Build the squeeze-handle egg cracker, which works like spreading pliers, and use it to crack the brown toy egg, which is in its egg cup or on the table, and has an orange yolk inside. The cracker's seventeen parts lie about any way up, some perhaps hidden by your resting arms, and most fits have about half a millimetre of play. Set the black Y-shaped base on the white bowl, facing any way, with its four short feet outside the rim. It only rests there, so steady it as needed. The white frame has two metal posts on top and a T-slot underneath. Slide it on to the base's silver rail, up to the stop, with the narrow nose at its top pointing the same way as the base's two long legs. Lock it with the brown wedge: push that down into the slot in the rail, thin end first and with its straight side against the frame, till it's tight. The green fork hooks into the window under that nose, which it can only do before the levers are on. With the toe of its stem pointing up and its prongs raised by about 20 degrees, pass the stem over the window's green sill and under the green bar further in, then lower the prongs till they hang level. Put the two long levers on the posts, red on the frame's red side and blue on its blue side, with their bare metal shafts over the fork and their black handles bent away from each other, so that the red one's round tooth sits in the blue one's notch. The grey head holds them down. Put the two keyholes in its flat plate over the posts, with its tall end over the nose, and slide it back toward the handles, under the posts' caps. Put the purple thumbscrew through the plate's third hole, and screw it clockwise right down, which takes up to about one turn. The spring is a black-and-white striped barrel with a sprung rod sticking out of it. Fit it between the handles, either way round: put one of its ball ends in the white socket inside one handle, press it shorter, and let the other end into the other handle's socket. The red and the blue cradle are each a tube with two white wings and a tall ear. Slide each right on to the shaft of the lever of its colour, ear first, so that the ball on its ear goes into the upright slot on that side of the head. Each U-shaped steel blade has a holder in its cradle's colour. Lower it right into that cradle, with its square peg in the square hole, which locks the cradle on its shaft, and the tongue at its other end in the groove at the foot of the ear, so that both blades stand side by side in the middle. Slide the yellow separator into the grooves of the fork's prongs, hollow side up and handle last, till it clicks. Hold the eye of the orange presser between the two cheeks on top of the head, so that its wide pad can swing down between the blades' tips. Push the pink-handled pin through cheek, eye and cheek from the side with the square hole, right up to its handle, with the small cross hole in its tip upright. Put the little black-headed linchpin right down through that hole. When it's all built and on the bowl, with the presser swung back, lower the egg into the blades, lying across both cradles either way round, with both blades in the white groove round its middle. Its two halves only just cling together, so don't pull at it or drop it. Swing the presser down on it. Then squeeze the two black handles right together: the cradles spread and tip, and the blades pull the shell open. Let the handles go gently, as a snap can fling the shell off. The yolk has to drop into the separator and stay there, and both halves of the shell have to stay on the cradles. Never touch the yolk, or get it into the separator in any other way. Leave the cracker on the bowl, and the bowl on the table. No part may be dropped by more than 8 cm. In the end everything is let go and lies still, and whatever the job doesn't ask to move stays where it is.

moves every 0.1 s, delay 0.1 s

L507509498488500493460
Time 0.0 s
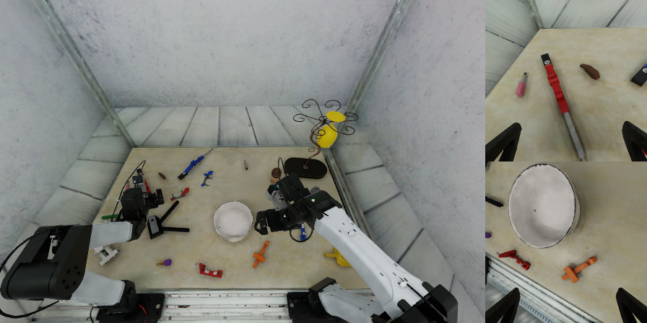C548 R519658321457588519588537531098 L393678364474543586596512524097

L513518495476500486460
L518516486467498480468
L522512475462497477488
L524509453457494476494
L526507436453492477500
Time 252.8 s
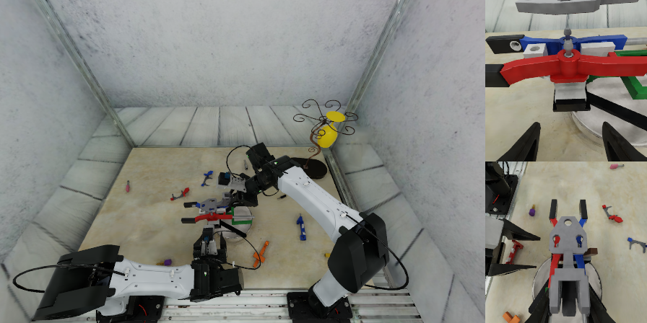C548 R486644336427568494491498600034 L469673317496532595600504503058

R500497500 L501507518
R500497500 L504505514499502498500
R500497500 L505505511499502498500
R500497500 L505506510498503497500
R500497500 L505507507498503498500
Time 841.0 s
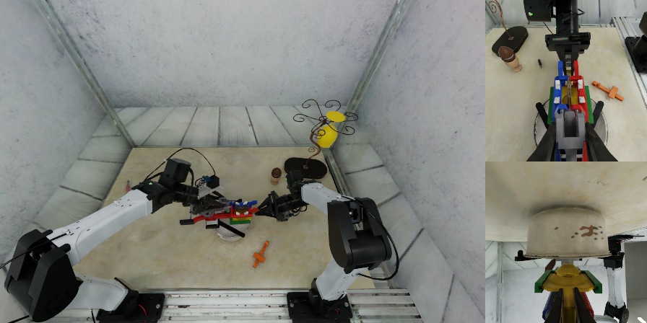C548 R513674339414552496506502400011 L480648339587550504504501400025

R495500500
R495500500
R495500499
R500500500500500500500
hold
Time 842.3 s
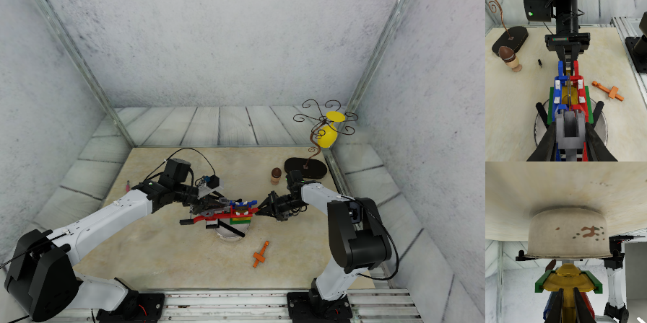C548 R513674339414551497506503400011 L480648339587550504504501400025

R504500499
R503500498
R503500498
R504500499
R504500499
R504500499
R504500499
R504500499
R503500498
R503500498
R504500499
R504500499
R504500499
R504500499
R504500499
R504500499
R503500499
R503500499
R503500499
R504500499
R504500499
R500500498
R497500498
R497500498
R495499499
R492498499
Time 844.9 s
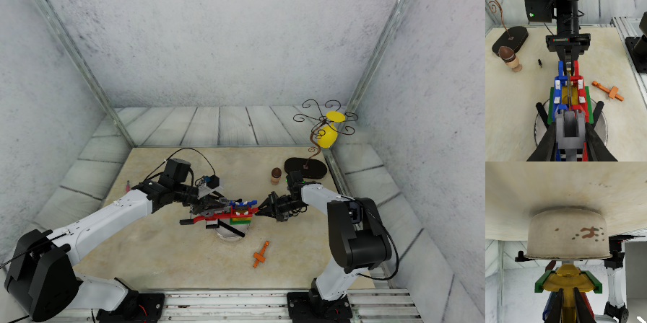C548 R513674339414551497505503400011 L480648339587550504504501400025

R492498499
R493498499
R500500500500500500500
hold
hold
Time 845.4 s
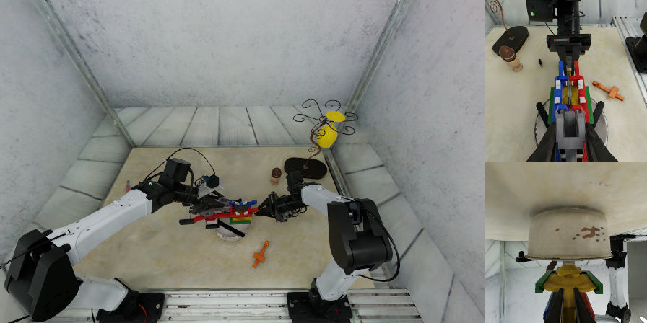C548 R512674339414551498504503400011 L480648339587550504504501400025

hold
R498499499500499501500
R496497498500499502500
R494495497500498503500
R492494496500498504500
R492494496500498504500
R493494496500498504500
R493494496500498504500
R493494496500498504500
R494496497500498503500
R496497498500499502500
R498498499500499501500
R499499500500500500500
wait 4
R501499499
R503499500
R506499500
R508500500
R507500501
R505500501
R504500502
R504500502
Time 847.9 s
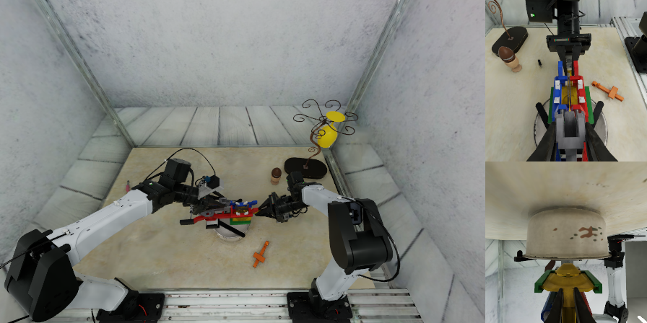C548 R513674338414550497505503400011 L480648339587550504504501400025

R504500502
R504500502
R505500502
R505500502
R504500502
R503500502
R503500502
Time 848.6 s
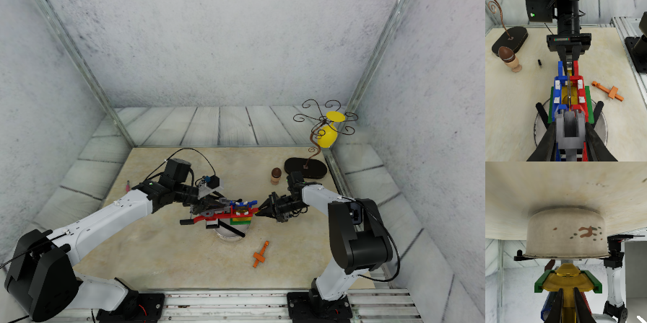C548 R513674338414550497505504400011 L480648339587550504503501400025

R503500502
R503500502
R503500502
R503500502
R503501502
R503501502
R503502502
R502501502
R502502502
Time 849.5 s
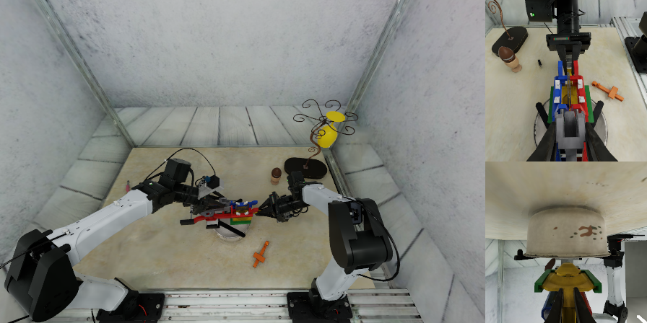C548 R513674338414550497505503400011 L480648339587550504503501400025

R502501501
R502501501
R502501501
R502502501
R502501501
R500501501
R499502501
R497502501
R495502501
R496502500
R497502501
R498502501
R498502501
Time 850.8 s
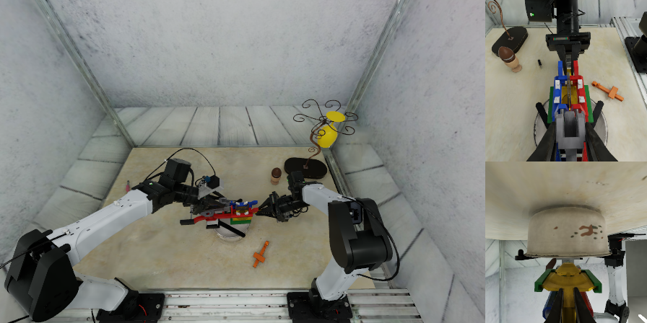C548 R513674339413550497505502400011 L480648339587550504503501400025

R498502501
R498502501
R498502501
R498502500
R498502500
R499502500
hold
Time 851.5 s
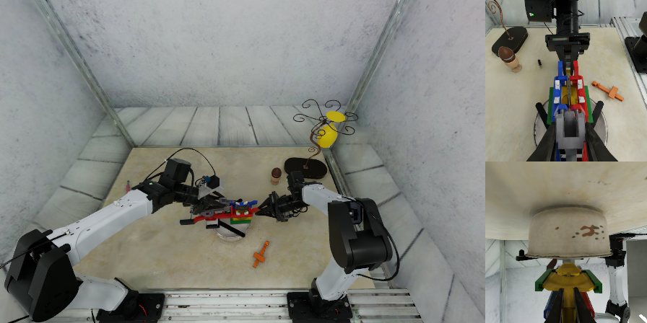C548 R513674339413550498504502400011 L480648339587550504503501400025

hold
hold
hold
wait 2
R499501499500500499514
R499501499500500499510
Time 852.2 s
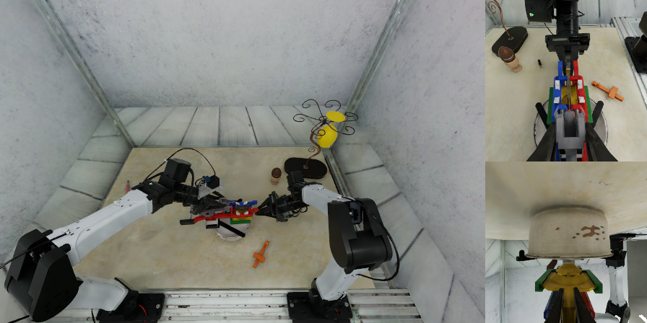C548 R513674339413550498504503400014 L480648339587550504503501400025

hold
R502501498
R503501497
R503501497
R503501497
R503501497
R503501497
R503501497
R503501497
R503501497
R503501497
R503501497
R502501498
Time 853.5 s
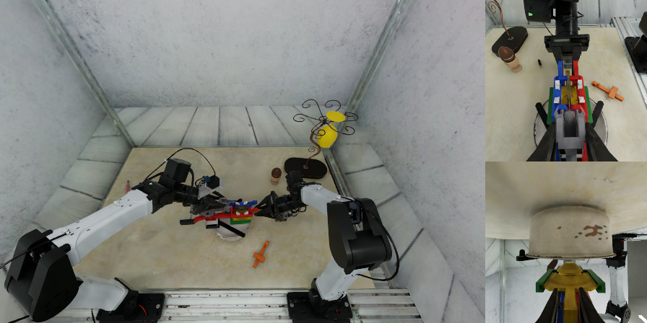C548 R512674339413550498504503400021 L480648339587550504503501400025

R502501498
hold
hold
L499500500500500500514
L499500500500500500514
L500500500500500500513
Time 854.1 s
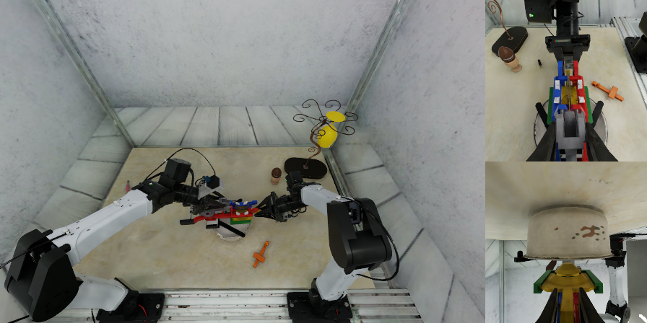C548 R512674339413550497504502400021 L480648338587550504503501400031

hold
hold
hold
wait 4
R512493501 L487493499
R525487502 L475486498
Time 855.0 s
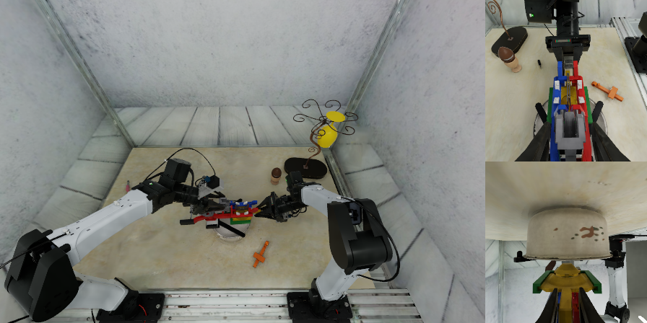C548 R512674338414551497505503400021 L480648338587550503503501400037

R530478504502499500500 L467478488498499501507
R528472504505496499500 L466469478498498502507
R514467499515488494500 L472465455489492507500
R505462497524482489500 L476467437478485513500
R497456494532477486500 L476476432470475519500
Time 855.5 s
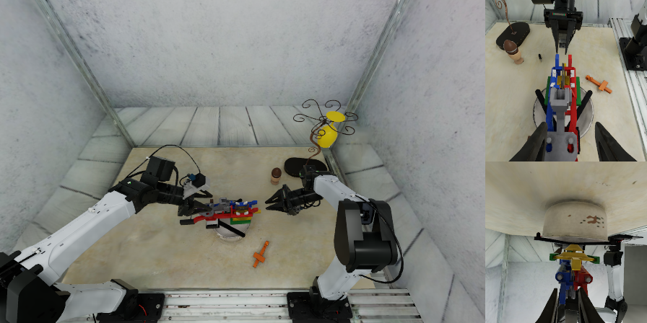C548 R523664342415553501507513401021 L470640332585553505509496400044

R493450493537475484500 L474486433466468523500
R493450490538475483500 L477499452466459525500
R495453489538475482500 L480507469468453527500
R498455487538476482500 L501516493475450527500
R500456487539476482500 L518522512482449527500
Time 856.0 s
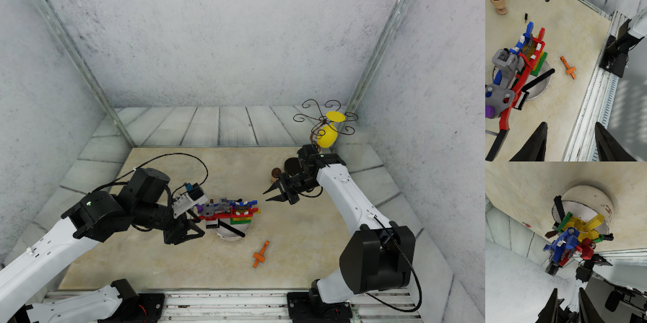C548 R519643340426567507541552425021 L467631307568573508542470414044

R502456485540476481500 L537534524491456524500
R503456484541476481500 L547540529498463521500
R505457482542476481500 L550543524505473516500
R507457482542477481500 L555539520510480512500
R510458481542478480500 L555542513512487509500
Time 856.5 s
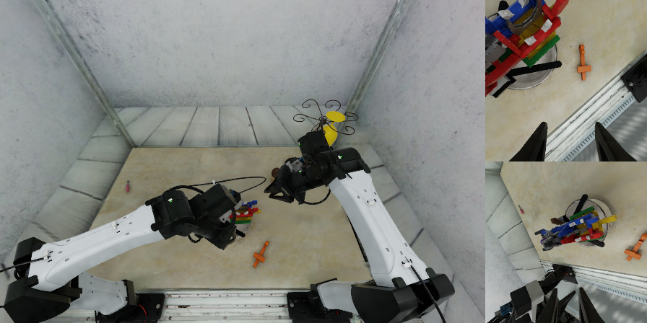C548 R518623332438575522570566474021 L487647307538591515577478439044

R512457481543479480500 L555546508513491508500
R510471490531486485500 L550551504513494508500
R507484500519492490500 L546552501513497508500
R503495509509497494500 L535546506512497505500
R499499512504498497500 L525539512510497502500
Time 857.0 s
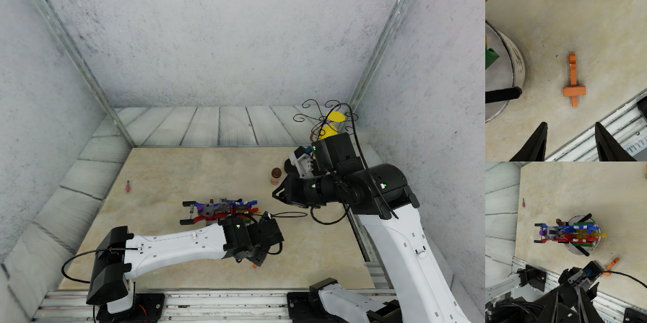C548 R521610323444573540582555514021 L508671303524594522580494440044

R497498512504499499500 L513520515509496499500
R496496511504499499500 L506507515508496499500
R496496510503500500500 L499502512507496501500
R496496510503500500500 L495503511506496502500
R496496510503500500500 L494504510505497503500
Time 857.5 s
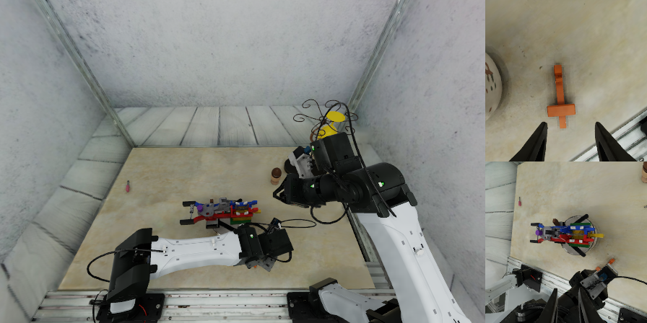C548 R522611323446574539584553515021 L515677303526593526579494440044

R496496510503499500500 L493504509505497504500
R496495510503499501500 L492504509505497504500
R495495510503499501500 L492504509505497504500
R495495510503500501500 L492504509505497504500
R495495510503500501500 L492504509505497504500
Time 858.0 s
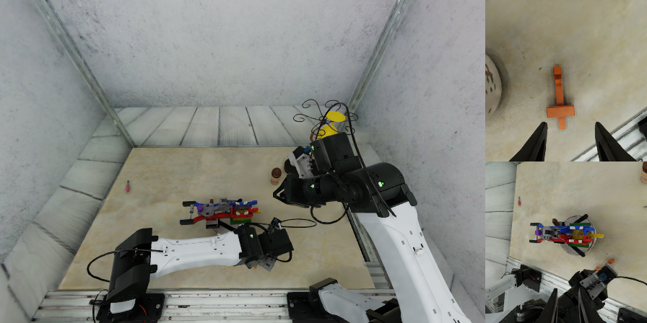C548 R522611323446574539584552516021 L515677304527593526580494440044

R495495510503500501500 L492504509505497504500
R495495510503500501500 L493504507504497504500
R495495510503500501500 L494505505503498503500
R496495510503500501500 L495505503502499503500
R497494509503500501500 L495505502
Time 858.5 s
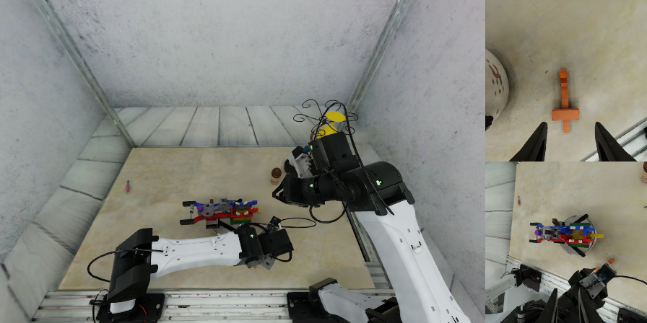C548 R521612324446575539584552516021 L514677305525592530581497441044

R498495506503500501500 L496504501
R499495504 L497504500
R499496503 L497504500
R499496503 L497503500
R499496503 L497503500
R499496503 L497503500
R499496503 L497503500
R499496503 L497503500
R499497503 L497503500
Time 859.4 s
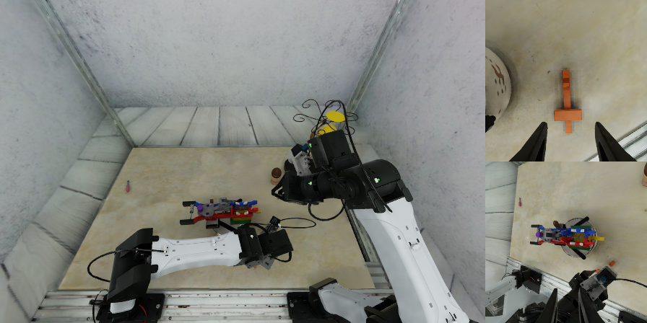C548 R521611325446574540584552517021 L514677306524592531581498441044

R500498502 L498503500
L498503500
L498503500
L498502500
L501516505
L503527509500499501500
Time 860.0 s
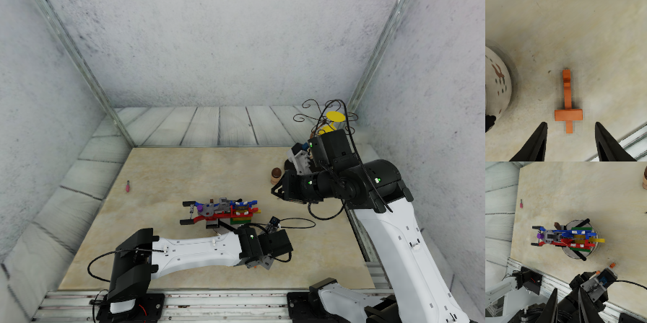C548 R521610326446573541583552517021 L514678306524592531581499441044

L504531510
L506528511
L508520511
L510514510
L508513509
